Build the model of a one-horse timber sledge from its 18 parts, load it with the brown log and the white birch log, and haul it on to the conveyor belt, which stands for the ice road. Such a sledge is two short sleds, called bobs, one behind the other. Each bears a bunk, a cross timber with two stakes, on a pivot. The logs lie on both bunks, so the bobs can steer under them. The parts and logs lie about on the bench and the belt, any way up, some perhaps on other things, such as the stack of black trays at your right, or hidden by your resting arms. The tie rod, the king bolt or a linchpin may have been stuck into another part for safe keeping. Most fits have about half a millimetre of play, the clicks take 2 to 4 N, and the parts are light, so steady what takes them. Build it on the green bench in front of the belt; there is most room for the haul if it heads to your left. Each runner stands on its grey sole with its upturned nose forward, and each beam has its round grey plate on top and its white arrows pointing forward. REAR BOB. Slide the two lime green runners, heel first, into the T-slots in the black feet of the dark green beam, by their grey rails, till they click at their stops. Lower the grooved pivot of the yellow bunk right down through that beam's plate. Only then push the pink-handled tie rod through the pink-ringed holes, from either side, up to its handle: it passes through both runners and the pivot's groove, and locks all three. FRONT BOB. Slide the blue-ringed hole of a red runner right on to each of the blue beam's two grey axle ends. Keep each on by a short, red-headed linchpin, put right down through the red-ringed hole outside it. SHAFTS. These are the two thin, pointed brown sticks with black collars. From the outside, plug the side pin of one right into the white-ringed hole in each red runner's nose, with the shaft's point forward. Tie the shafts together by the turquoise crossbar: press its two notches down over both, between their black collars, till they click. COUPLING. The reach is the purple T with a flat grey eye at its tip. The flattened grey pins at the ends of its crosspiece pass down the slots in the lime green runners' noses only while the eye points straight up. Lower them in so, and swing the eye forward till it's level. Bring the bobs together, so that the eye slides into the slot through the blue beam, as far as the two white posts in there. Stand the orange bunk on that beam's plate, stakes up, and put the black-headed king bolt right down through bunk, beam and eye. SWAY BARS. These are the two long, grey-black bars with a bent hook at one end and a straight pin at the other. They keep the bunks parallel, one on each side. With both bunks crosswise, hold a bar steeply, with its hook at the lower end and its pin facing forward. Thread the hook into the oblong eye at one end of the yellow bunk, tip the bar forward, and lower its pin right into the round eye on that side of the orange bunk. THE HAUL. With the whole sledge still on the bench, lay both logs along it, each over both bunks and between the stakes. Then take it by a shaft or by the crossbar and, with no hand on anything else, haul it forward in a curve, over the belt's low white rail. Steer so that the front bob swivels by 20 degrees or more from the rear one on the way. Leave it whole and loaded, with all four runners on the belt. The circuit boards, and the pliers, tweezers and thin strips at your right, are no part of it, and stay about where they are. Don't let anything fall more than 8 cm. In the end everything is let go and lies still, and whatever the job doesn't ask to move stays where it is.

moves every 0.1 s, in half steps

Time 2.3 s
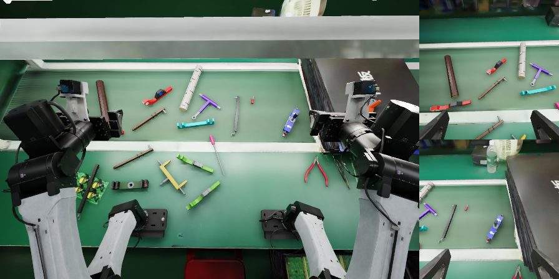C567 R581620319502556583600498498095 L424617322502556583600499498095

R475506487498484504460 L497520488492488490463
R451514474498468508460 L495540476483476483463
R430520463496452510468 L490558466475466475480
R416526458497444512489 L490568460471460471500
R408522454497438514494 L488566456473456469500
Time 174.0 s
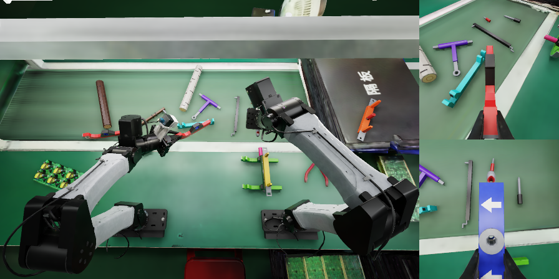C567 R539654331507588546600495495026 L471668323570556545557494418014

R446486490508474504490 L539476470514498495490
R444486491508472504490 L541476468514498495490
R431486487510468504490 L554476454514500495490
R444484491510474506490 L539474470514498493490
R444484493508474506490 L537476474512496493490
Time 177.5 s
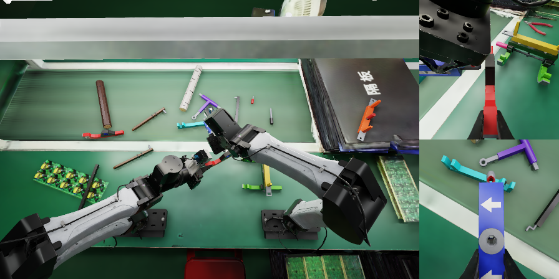C567 R504670322477587545586497551026 L498669296574551543551498414014

hold
hold
hold
hold
hold
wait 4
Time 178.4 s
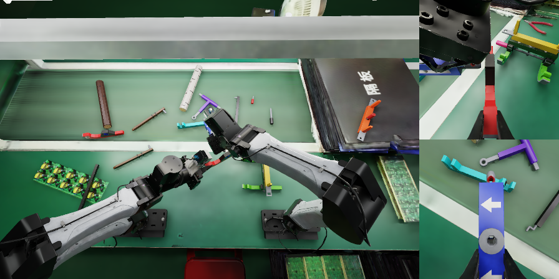C567 R504670322477587544586497551026 L498669296574552543551498414014

hold
L500498504
L498498508502502496490
L496500510
L496500510
L502498506
L506496506502504496490
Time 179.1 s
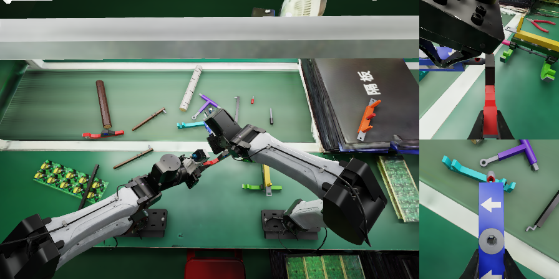C567 R504669322477586545586497551026 L497670297574552543552497415014

L504494508
L502494510
L501492514
L499490516
L499490516
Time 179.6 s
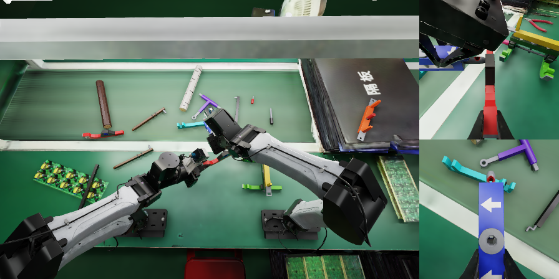C567 R504669322476586545586497551026 L496671298575552541550496413014

L501490514
L503490512
L503490512
L503490514
L503490514
L503490512
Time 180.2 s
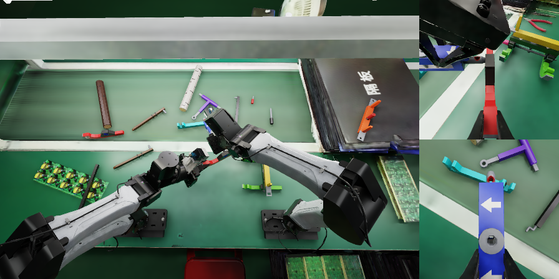C567 R504669322476586545586497551026 L496671298575552540549496413014

L503488512
L502488510
L502488510
L502488510
L502488510
L502490510
L500490508
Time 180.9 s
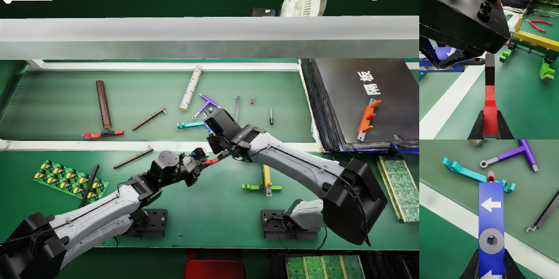C567 R504669322476586545586497551026 L497671298575552540549496413014

L500492508
L500492506
L500494506
L498494506
L498494506
L498496504
R502502496 L500496504
R502502496 L500496504
R502502496
L502502494
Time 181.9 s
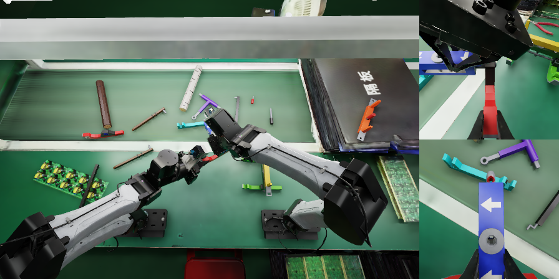C567 R504670321476587543586498551026 L496670301574551545553498415014

R498498506 L505502488
R498498506 L507502486496506500490
R498498506 L507500486496506498490
R498498506 L504502492498504502490
R498498506 L498502498498500504490
R498498506 L498498500
R498498506 L498496500500502504490
R498498506 L496498506
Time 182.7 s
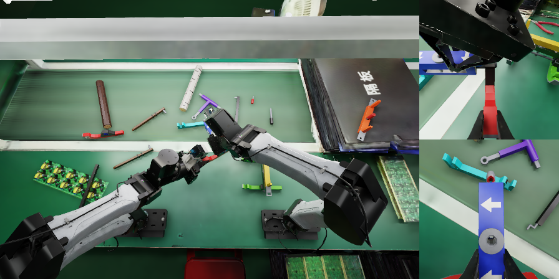C567 R504670321476587544586498551026 L496669301573552544553498415014

R498498506 L494498510
R498498504 L494500510
L494500510500504500490
R504504500 L496502508
R504504500 L495502512
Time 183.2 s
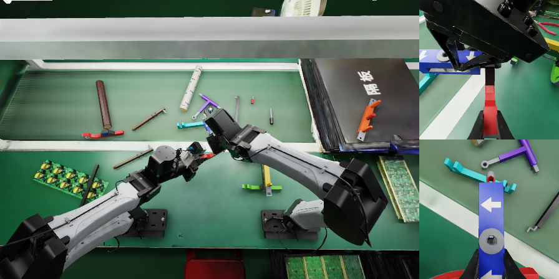C567 R503669322476586545586497551026 L494669303573552545553498415014

R504504500 L495502512498504502490
R502502498 L494502510
R502504498 L496504506
R502504496 L500504500
R502506496 L500506498
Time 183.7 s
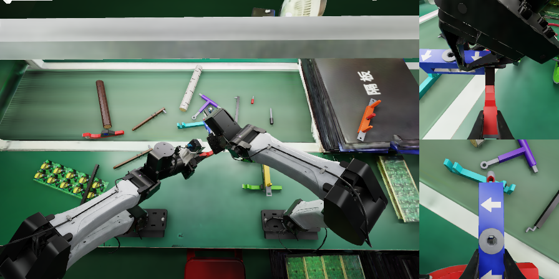C567 R504669322476586545586497551026 L493669305573552544553497415014

R502504496 L500504500
R502504498 L500504498
R500504498 L500504500
L498504500
hold
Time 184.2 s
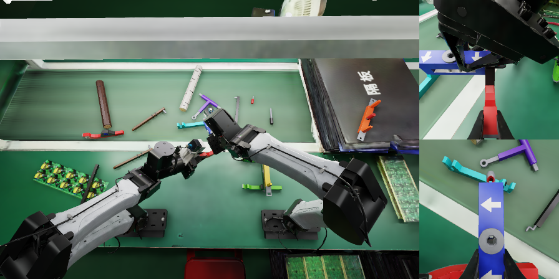C567 R504669322477586545586497551026 L493669305574552543552497415014

hold
hold
hold
L498510494496500502515
L495518488492502504515
L487512483492502504513
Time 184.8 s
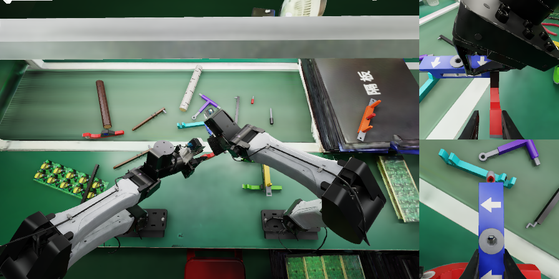C567 R505671321478588543586496551026 L493668306574552544552498415027

R492490506504500506490 L479514473490502506500
R490486508506500508490 L477516467488504507500
R490486508506500508490 L475512467490504506500
R490486508506500508490 L473512467490504504500
R492488506504500506490 L479518469490504506500
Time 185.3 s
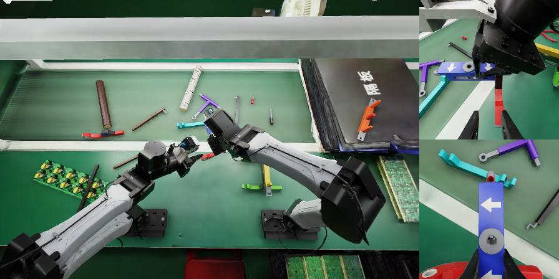C567 R504671321478587543586496551026 L490661306574546549554501416027

R494490504 L489528470486506507500
R496490502 L495544470482506509500
R498492500 L495546472482506509500
R498494500 L495542474484506509500
R498496500 L495542474484506509500
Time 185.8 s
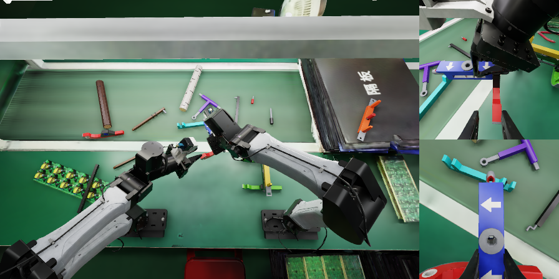C567 R504670322477587544586497551026 L489661305574547547554500416027

L497538476486504509500
L497532482488502507500
L497524486492502504500
L498518490494500502500
L500510494
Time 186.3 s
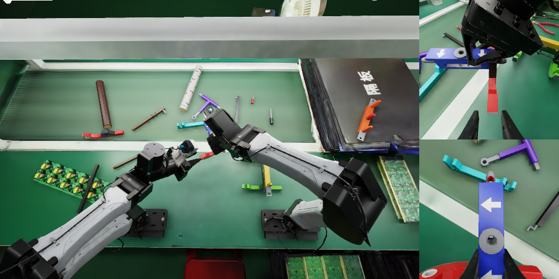C567 R504670321476587544586497551026 L488666303573552544553497415027

hold
hold
hold
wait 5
L500496502
hold
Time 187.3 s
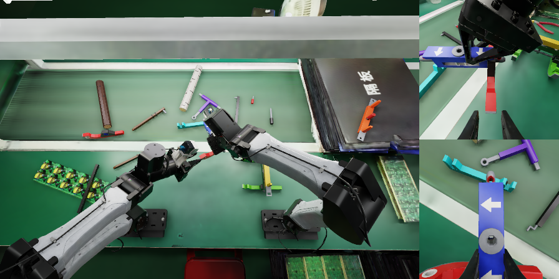C567 R504670321476587544586497551026 L488666302573553544553497415027

L470500509494494502529
L441504519488486505529
L417506522480482507516
L442502511484490505500
L446500504482496505500
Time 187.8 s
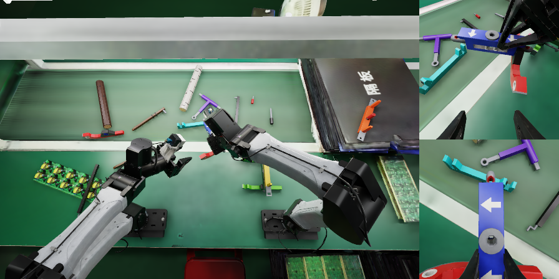C567 R504670321476587544586497551026 L477668307566557548563492423056

L442500503480496505500
L420500512476490507500
L446498502482496505500
L450506496480498505500
L444508497476496503500
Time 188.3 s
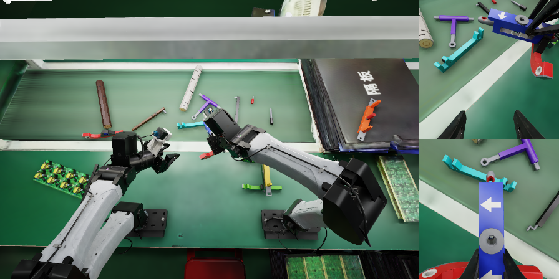C567 R504670321476587544586497551026 L463669310559565547571485431056

L424502507476490503500
L446494504484494503500
L450496498482498503500
L446498498480496503500
L424498509476488503500
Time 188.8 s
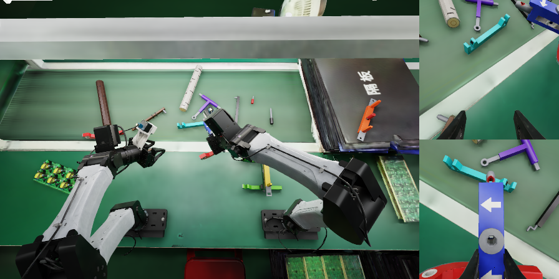C567 R504669322476586544586497551026 L449670314552573545579480442056

L446498502482494501500
L448498496482494501500
L442498499480492503500
L422500507476486503500
L444500502480490503500
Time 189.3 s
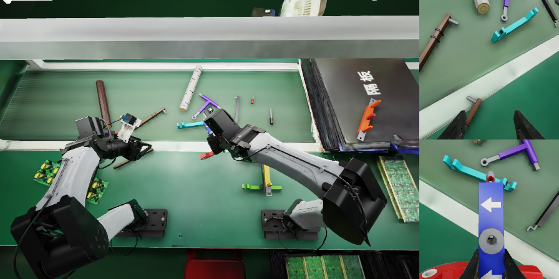C567 R504669321476587544586497551026 L435671318546578542585476453056

L442502499478490503500
L436504499476488503500
L416504506472484505500
L440502499478488505500
L442502495476490503500
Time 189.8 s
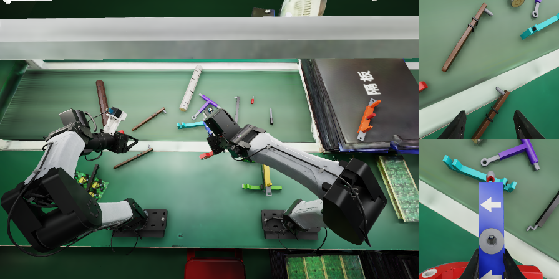C567 R504669321476587544586497551026 L422672323539584538590474464056

L438504493474486503500
L418506502470482503500
L442504495476488501500
L442504493474486501500
L438504491472484499500
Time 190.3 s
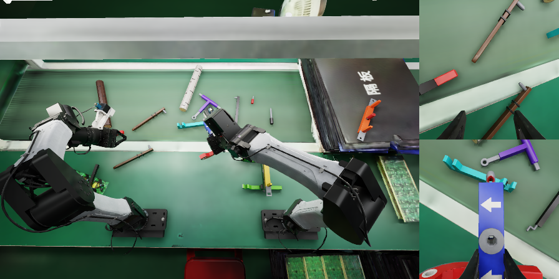C567 R504669321476587544586497551026 L408673326532589532594475476056

L420504498468480501500
L442504491472484499500
L445504488472482499500
L441504487468480497500
L422504493466476500500
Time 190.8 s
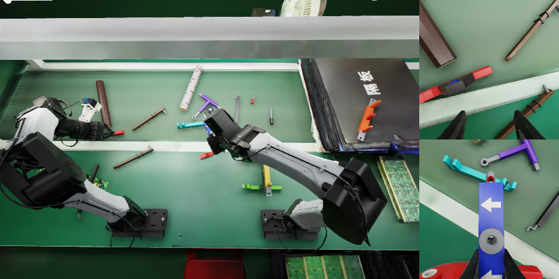C567 R504669321476587544586497551026 L394674331526593525597476489056

L443506487472482497500
L447506480470482497500
L445504480468480495500
L432504491466478498500
L447506482470480495500
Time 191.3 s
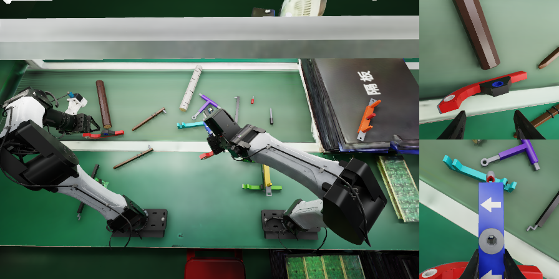C567 R504669321476587544586497551026 L379675335519596518598480502056

L463508474470482493500
L471504469472484493500
L469502475474486495500
L473504473476488493500
L481504471478488493500
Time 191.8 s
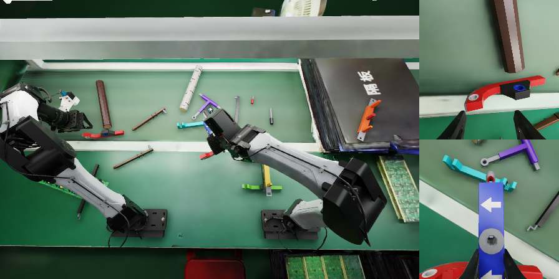C567 R504669321476587544586497551026 L371676337517598512598482511056

L487504471480490491500
L489502470480490491500
L489502472482492493500
L489504472482492493500
L491504470482492493500
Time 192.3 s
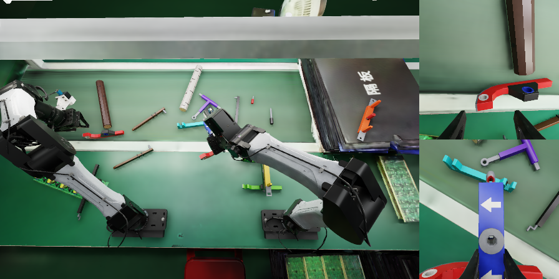C567 R504670321476587544586497551026 L367676337516598508597483516056

L495504472484494493500
L501504470484494491500
L507502468486496491500
L507502470488496491500
L507502470488496491500
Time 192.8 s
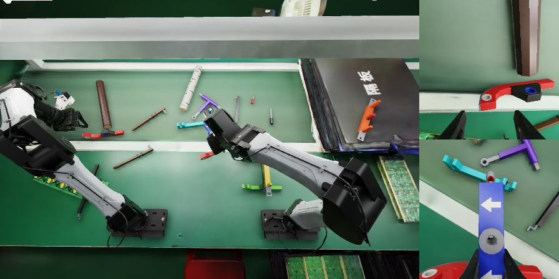C567 R504670321476587544586497551026 L366676337516599507597483517056

L507502470488496491500
L505502474490498492500
L505502482492500494500
L508500490494500496500
L504500496
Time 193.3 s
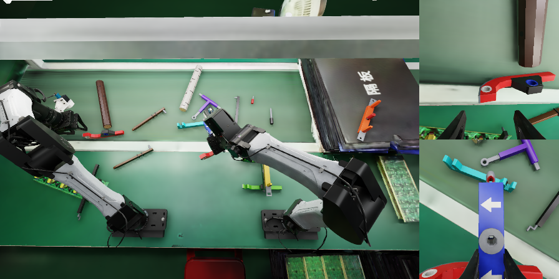C567 R504670321476587544586497551026 L366677333519598502596481520056

hold
hold
hold
hold
L498518508502500504489
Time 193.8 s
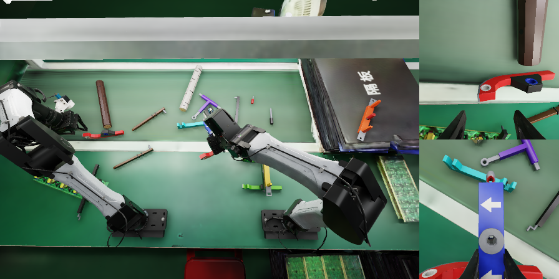C567 R504669321476587544586497551026 L367677333519598501596481520054

L497530512504500506489
L497540514504500506493
L498538510
L498532508
L502530506502500502500
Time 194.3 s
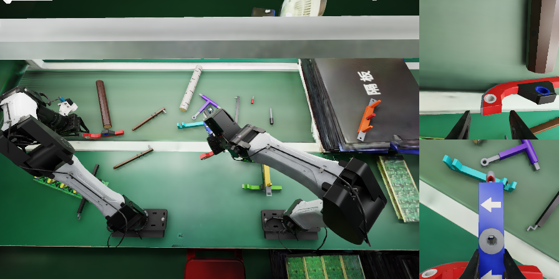C567 R504670321476587544586497551026 L366683333519598502596482521046

L502524506
L502520506
L506520504
L508522502500500500500
L508520502500500500500
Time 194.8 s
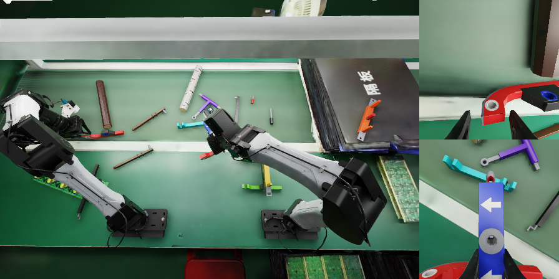C567 R504670321476587544586497551026 L366685333518598502596482521046

L508518502
L508514502
L506510504
L504508506
L506508504
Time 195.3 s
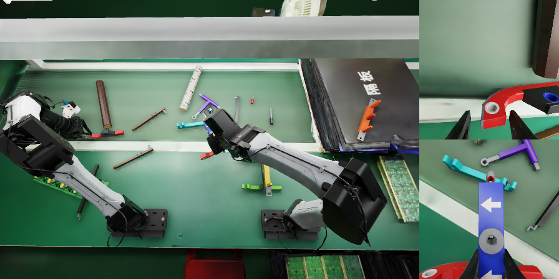C567 R504669321476587544586497551026 L367686333518598502596482521046

L506508504
L506506504
L502502504
hold
hold
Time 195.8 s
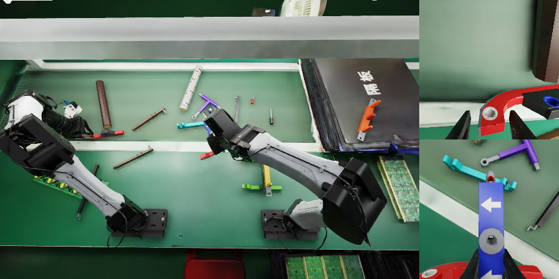C567 R504670321476587544586497551026 L367687333518598502596482521046

hold
hold
L500498498500500498460
L502498498500500498460
L502498498500500498475
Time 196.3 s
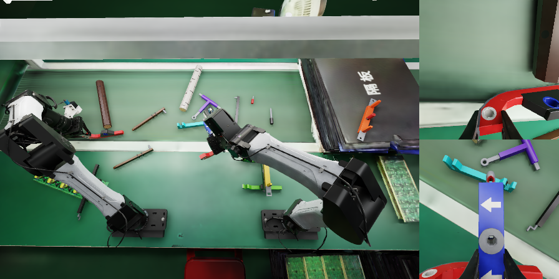C567 R504670321476587544586497551026 L367687333518598502596482521026

L500498498500500498475
L500498498500500498475
hold
hold
hold
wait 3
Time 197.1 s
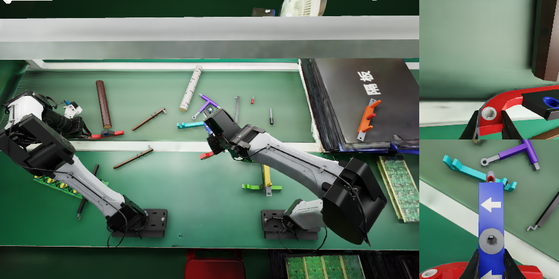C567 R504670321476587544586497551026 L368687333519598501596481521026

L500500504
hold
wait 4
R474482501506504502490 L508472510502494502490
R450462502510508504490 L517446515504486504490
R436454503514508505490 L543438514506482504490
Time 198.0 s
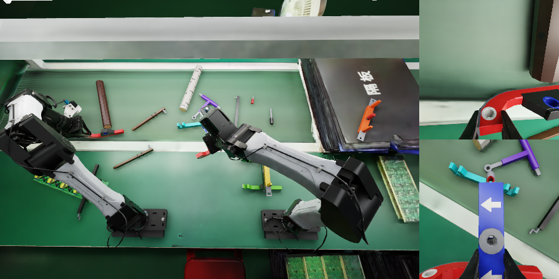C567 R499666322475585547586497551026 L368686334519598502595481523026

R438454501512506507490 L569432513506482504490
R452466500510508504490 L587430510508484506490
R472480503506508500490 L563444511508486506490
R468480499508506502490 L559456511508484506490
R462476498508502504490 L560464509508482506490
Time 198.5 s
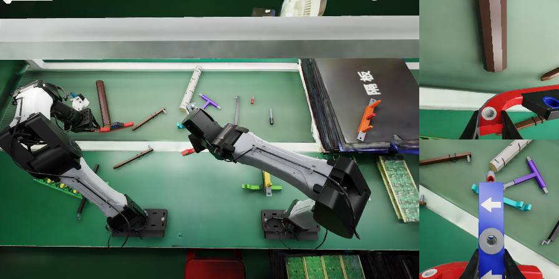C567 R488660322472581552586498550026 L383678336519598504594481529026

R448468496510500504490 L576462505506480506490
R458472500508500504490 L556460509508484506490
R478484503506502502490 L557454515512484507490
R500496504 L559458511510482508490
R506502504 L574460505508480506490
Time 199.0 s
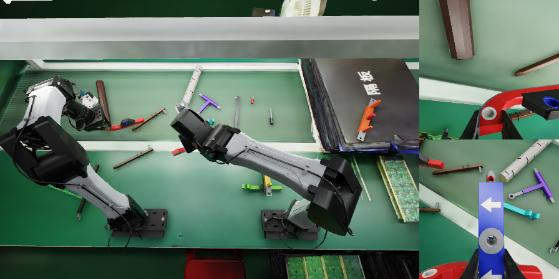C567 R481656321469578554586498552026 L397673336518598506592481535026

R506502504 L554464508508486508490
R504502504 L556462509510484508490
R504502502 L556464507510482508490
R504502502 L570462505508480508490
L552466508508484508490
